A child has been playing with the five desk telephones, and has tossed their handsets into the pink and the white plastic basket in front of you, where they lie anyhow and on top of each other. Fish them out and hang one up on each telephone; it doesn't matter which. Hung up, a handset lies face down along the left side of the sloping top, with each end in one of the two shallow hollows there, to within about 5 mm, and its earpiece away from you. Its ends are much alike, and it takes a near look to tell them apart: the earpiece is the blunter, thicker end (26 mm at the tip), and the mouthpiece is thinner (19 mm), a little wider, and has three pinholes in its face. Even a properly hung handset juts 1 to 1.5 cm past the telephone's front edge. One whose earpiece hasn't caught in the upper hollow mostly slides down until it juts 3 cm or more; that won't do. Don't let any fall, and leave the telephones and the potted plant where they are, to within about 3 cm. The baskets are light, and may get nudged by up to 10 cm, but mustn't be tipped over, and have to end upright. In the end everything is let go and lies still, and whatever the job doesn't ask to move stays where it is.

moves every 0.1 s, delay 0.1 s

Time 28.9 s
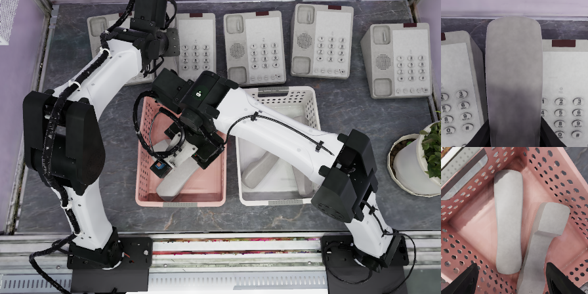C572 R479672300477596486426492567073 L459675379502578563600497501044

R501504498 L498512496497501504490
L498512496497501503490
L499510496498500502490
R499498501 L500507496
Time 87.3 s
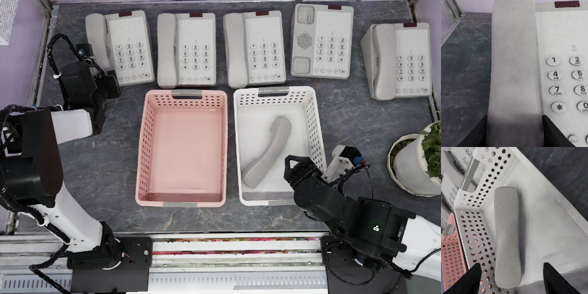C572 R539675294474567570562567459066 L413690364486555582599503515055

R486501504498494502500 L500500500499500500524
R472503508496487503500 L500500500499500500524
R471509518495489502506 L500500500499500500521
R474514526494491500506
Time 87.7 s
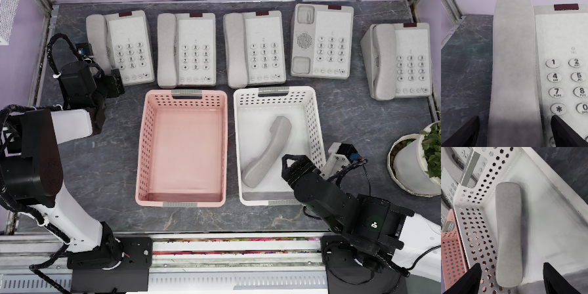C572 R537676295471569567563566460068 L413690365486554583599503515077

R478512526496494501500 L500503498
R482513521497495501500 L500503498
R480505518500495503500 L501499492496500499500
R480502519502496504500 L502496487494500499500
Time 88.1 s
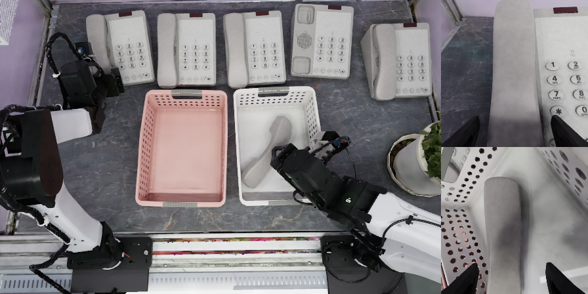C572 R533684302472575560568559457072 L413689365486554583599503515077

R481503519502498504500 L503487480492500499500
R482504518503499505500 L504478476493500499500
R486506514502499503500 L505465469495500499500
R489508511501500502500 L506460462496500499500
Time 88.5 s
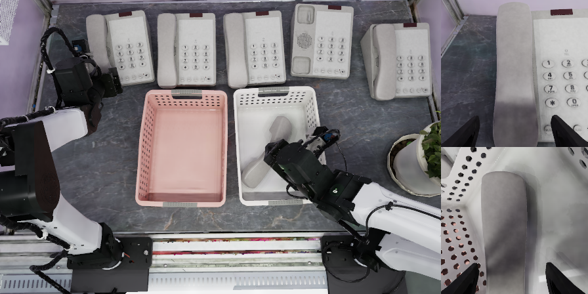C572 R530688305471576559569559458072 L413683362486557581599503515077

R492505508 L507462458497499500500
R494501506 L508468458497499500500
R495497505 L506483465497499499500
R495497505 L505494472496500499500
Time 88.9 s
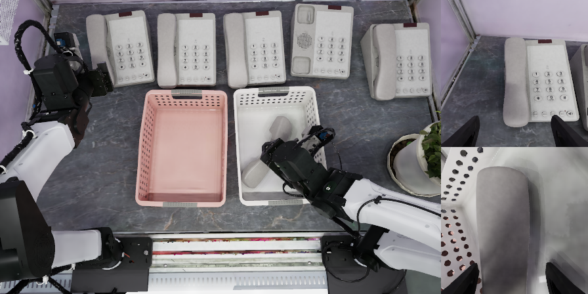C572 R529691306471576558569559458072 L415664353486552584599503515077

R496498504 L504507480495499499500
R496498504 L503512486494499499500
R497498504 L502513489495499499500
R498499503 L502512490496499499500
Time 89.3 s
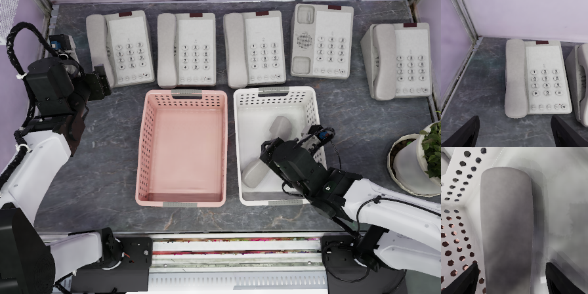C572 R529690307470575559568560458072 L415661350486553584599503514077

R498498502 L502510492497499499500
R498498502 L502510492497499499500
R498498501 L502506494
L500502496
